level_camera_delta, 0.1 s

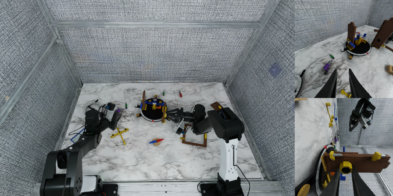R 119 784 508, -99 2 15, -2 -100 -2, 25. L -165 746 485, 53 36 77, 82 1 -57, 28. Camera 885, 0 78 63, 100 0 0

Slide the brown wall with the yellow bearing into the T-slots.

R503503507501500501486 L500500500500500500501
